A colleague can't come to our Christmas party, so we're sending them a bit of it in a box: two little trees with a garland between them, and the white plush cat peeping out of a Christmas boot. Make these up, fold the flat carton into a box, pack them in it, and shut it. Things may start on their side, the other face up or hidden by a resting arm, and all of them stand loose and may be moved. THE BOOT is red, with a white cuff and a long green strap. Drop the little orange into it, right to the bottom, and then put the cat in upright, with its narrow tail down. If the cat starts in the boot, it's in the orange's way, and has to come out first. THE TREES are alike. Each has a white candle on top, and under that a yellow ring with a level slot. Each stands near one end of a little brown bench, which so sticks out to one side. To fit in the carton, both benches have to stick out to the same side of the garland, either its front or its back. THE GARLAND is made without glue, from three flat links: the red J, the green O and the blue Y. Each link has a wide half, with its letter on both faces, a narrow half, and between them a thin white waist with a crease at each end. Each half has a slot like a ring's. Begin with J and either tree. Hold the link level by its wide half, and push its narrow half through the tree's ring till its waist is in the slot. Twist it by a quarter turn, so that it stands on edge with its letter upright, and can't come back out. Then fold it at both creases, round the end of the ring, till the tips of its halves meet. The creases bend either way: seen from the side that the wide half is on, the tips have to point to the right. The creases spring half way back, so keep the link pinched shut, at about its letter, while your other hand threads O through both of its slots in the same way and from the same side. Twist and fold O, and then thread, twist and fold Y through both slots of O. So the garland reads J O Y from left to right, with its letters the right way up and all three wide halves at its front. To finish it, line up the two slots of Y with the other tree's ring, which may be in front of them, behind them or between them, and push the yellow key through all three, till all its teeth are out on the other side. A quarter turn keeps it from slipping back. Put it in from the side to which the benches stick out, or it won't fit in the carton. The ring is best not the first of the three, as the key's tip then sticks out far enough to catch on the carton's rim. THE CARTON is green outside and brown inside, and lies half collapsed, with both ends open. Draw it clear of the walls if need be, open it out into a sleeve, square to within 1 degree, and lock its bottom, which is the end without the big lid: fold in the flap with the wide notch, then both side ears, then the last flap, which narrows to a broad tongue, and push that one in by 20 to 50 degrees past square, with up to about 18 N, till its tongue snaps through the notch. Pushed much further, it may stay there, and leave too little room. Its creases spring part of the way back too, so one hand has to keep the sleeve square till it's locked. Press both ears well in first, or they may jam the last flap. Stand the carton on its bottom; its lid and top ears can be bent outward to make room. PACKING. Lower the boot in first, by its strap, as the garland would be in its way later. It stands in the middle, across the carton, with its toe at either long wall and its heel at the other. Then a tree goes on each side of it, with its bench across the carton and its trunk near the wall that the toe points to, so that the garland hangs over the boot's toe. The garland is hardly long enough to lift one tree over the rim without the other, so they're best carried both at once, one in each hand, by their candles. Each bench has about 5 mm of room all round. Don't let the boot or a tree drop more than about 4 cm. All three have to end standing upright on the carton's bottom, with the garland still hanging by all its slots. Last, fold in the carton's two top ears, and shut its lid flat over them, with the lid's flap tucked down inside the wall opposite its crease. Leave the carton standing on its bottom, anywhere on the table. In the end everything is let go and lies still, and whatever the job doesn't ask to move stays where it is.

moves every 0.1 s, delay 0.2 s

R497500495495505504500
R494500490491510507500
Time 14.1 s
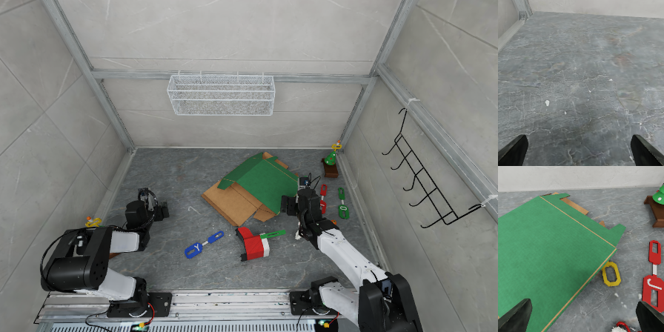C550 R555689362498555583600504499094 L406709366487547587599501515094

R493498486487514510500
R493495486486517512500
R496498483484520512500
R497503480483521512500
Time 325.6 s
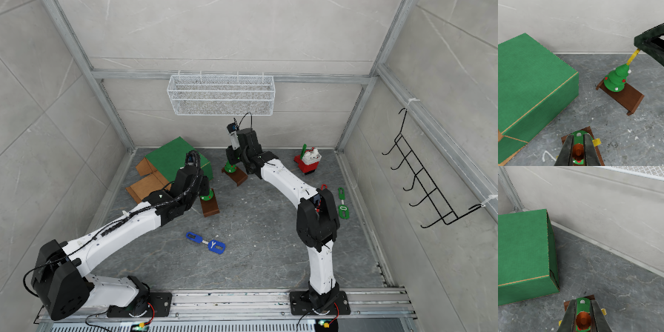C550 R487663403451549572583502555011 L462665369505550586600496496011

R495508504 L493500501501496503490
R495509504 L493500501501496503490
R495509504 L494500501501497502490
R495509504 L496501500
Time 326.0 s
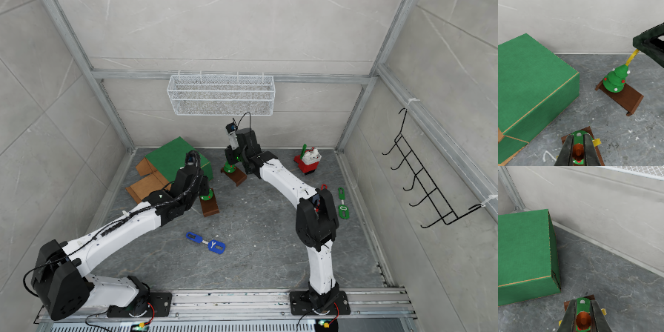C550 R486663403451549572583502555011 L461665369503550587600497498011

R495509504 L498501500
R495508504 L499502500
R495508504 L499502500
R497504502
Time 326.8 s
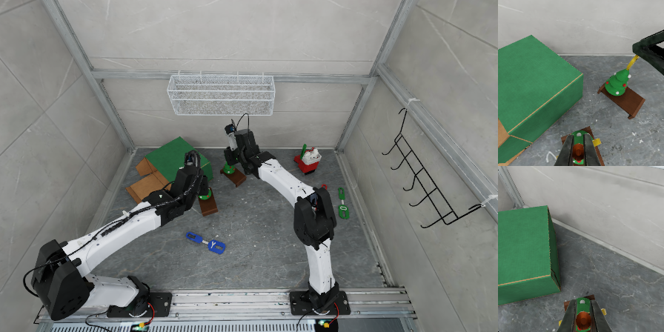C550 R485665404451550571583502556011 L460664369502549587600498499011

hold
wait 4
R499502501
R499502500
hold
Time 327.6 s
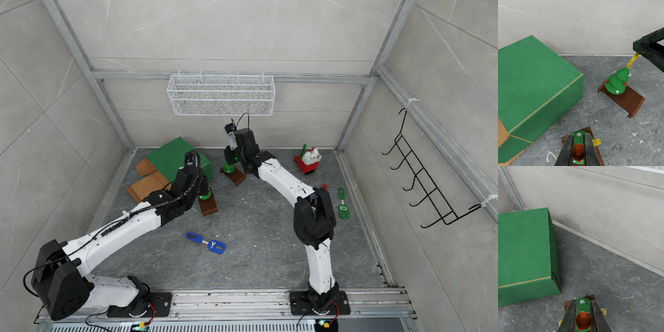C550 R485665404451549572583502556011 L460664369502549587600498499011

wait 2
L500502499
L499502499
R500491501503500502490 L500498501502499499490
R499481503506500504490 L501494502504499498490
R499490502504500503490 L500501501502500499490
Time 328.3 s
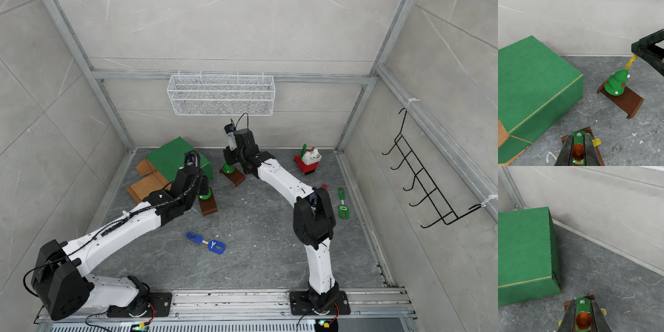C550 R485665404451550571583502556011 L460664369502549587600498499011

R500498501502500502490 L500510499499500501490
R501508500499500500490 L499518497496501502490
R502516498497500499490 L498522496494501503490
R503524497496500498490 L498525495494501504490
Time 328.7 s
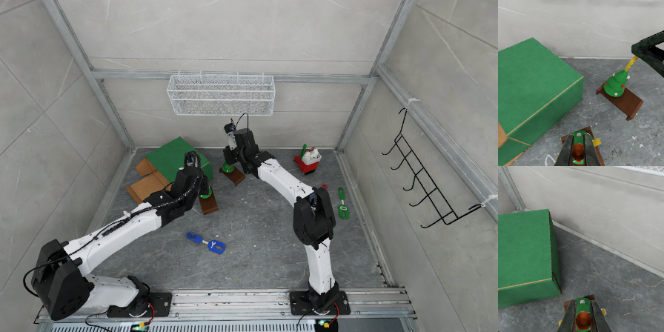C550 R484665405450549572583502556011 L460665370501548588600498500011

R503532496494500497490 L499526494493502504490
R504537496493500496490 L499524495494502503490
R504534496493500496490 L500520496495502502490
R504530496494500496490 L501515497496502501490
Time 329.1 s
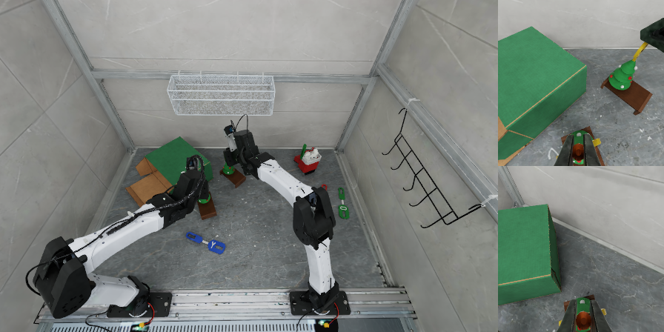C550 R485669404451552570583502556011 L459672368499552585600501500011

R504527496495500497490 L502512498497502500490
R504526496495500497490 L502511498
R504527495495500497490 L503511498
R504524496496500497490 L503510498
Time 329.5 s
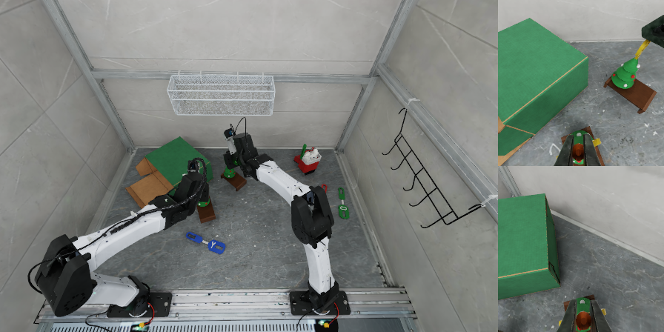C550 R485673404452554569583502556011 L459675368499554584600502500011

R504523496497500498490 L502508498498502500514
R503522497497500498490 L502506498499502500505
R503521498 L502505498
R502517499499500499514 L500511495496502502511
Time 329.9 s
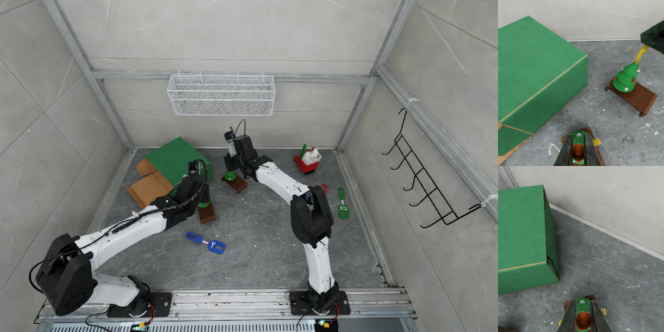C550 R485677403453557568583502556011 L460675369500552585600501500020

R502514499499500499505 L497515493494502503515
R502513499 L497516492493502504509
R505519495496500498495 L497517491493502504500
R506522494495500497500 L497518491493502504500
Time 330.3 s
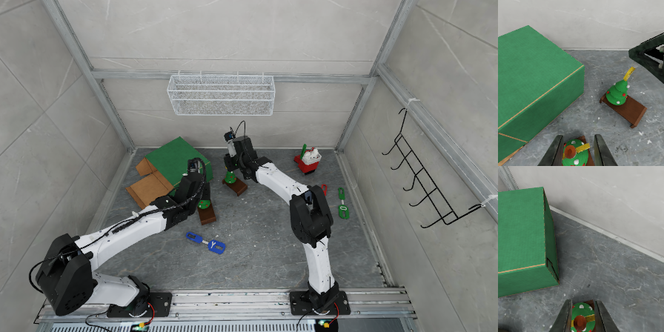C550 R484675404452553570583502556016 L460673370501549587600499500030

R506524493494500496500 L496518491493502504500
R507526492493500496500 L496518491492502505500
R507527492493500495515 L496518491492502505516
R507527491493500495515 L496519491492502505516
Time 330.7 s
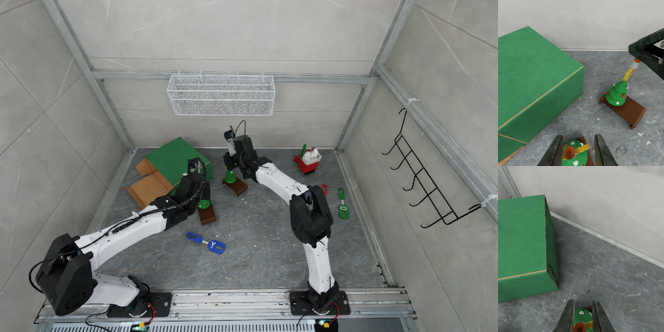C550 R484674405451551571583502556016 L460673370501549587600498500030

R507527492493500495509 L496519491492502505508
R507527491493500496500 L497519491492502505500
R507527491492500496500 L497519490492502505500
R507527491492500496500 L497518491492502505500
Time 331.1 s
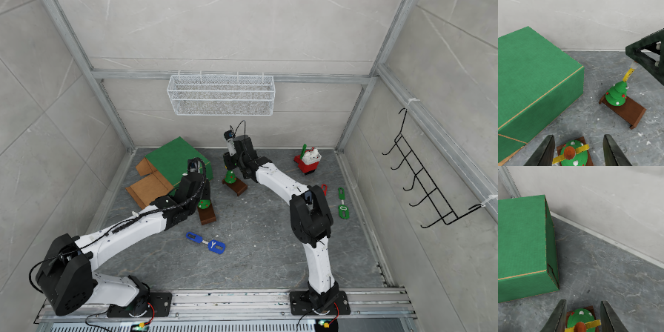C550 R484674405451551571583502556030 L460673370501549587600498500046

R508528491492500495515 L496519491492502505500
R508528491492500495515 L496519491492502505500
R508528491492500495508 L496519491492502505500
R508528491492501495500 L496518491492502505500
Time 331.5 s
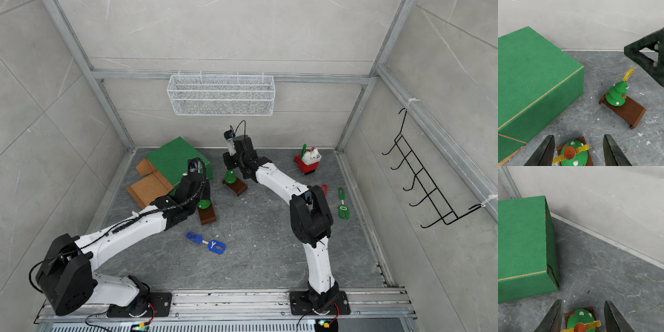C550 R484674405451551571583502556044 L460673370501549587600498500046

R508528491492500495500 L496519491492502505500
R507526491492500496500 L497518491492502505500
R507525492493500496500 L497518491492502505500
R507525492493500496500 L497518491492502505500
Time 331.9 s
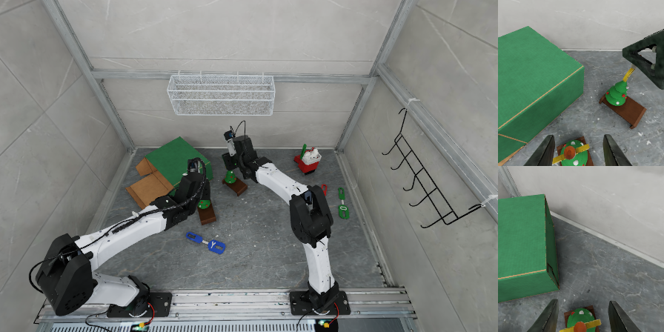C550 R484675405451551571583502556045 L460673370501549587600498500046

R507525492493500496500 L497518491492502504500
R507523492493500496500 L497517491493502504500
R507523492493500496500 L497516492493502504500
R507523492493500496500 L498515493494502503500
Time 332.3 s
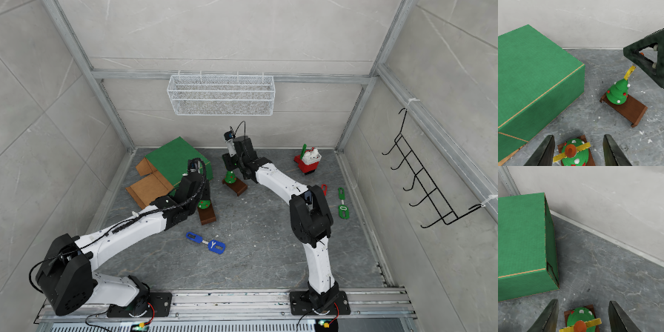C550 R484675405451552570583502556045 L460674370500550586600499500046

R507523492493500496500 L498515493494502503500
R507523492493500496500 L498514493494502503500
R506520493494500496500 L498514493494502503500
R504513495496500498500 L498514493494502503500
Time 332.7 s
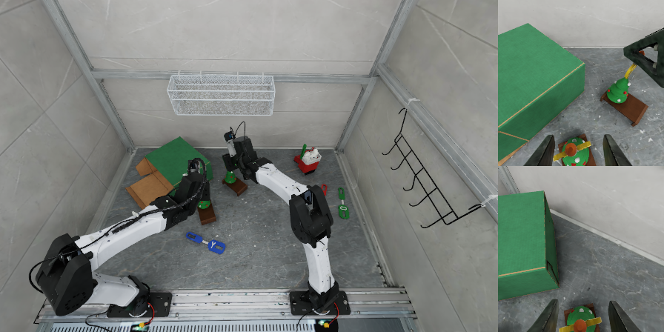C550 R485678404452554569583502556045 L460674370501550586600499500046

R502506498 L498514493494502503500
R501503499 L498514493494502503500
L498513493495501503500
L498510495496501503500
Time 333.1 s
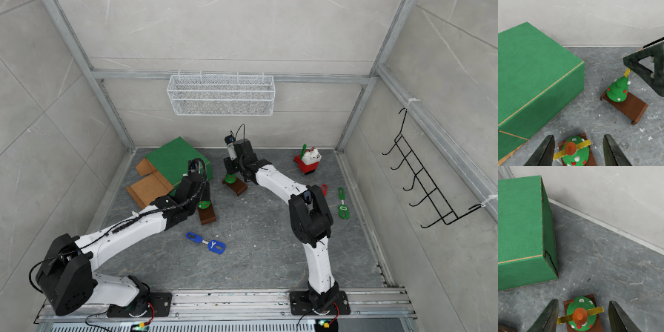C550 R485681403453557568583502556045 L460675369501552585600500499046

L499505497
L500502499
hold
hold
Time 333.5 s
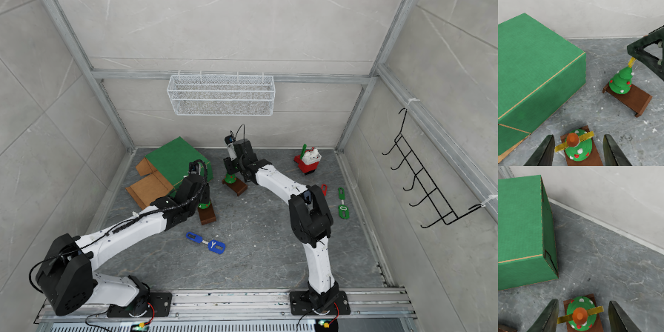C550 R485681403453557567583502556045 L460677368500555584600502498046

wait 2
L501493490
L500482472
L498475464
L496476472502498498500
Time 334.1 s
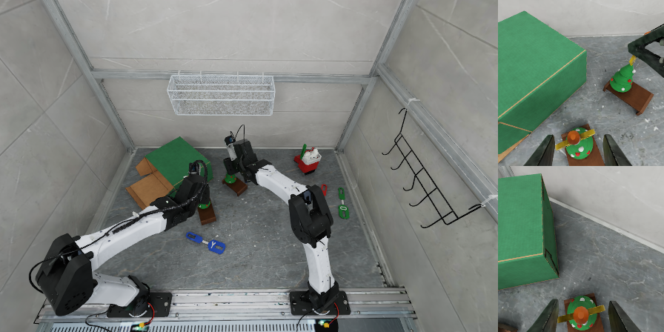C550 R485681403453557567583502556045 L460678365500557582600504497046

L491486487501495499500
L492497497500495500500
L494498500500496500500
L496496501501496500500
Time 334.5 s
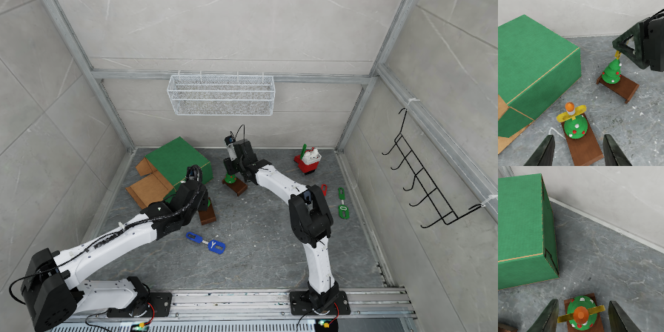C550 R485681403453557567583502556045 L460672358503556583600503495046

L497495502501497499500
L497495502502497499500
L497494503502497499500
L498494502502497499500
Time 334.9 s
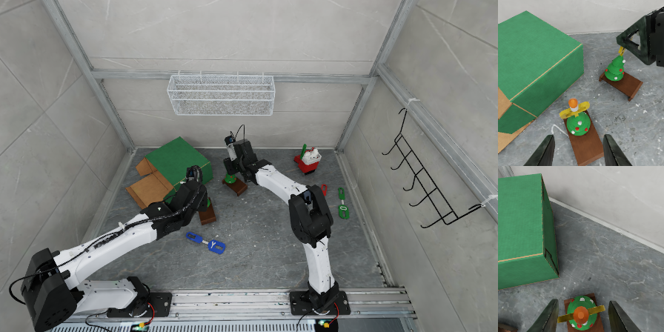C550 R485681403453557567583502556045 L460673358502557582600503496046

L498494502502497499500
L498494502502497499500
L498494503502497499500
L497494503502497499500
L498494503502497499500
L499495502502498499500
L499495502
